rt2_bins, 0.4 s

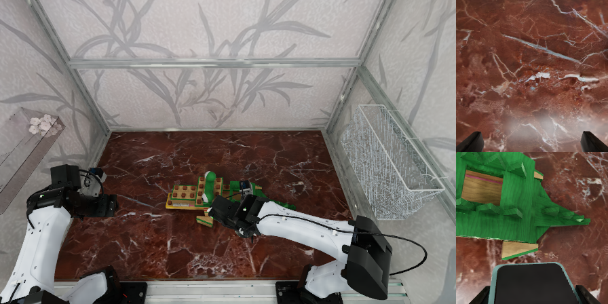R 204 -141 155, 53 -23 -81, 4 -95 30, 65. L 230 354 170, 43 0 -91, 0 -100 0, 82. Camera -130 -57 876, 64 0 -77, 0 -100 -1

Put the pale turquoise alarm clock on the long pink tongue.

0 125 162 128 126 145 160 189 128 128 128 128 128 128 32
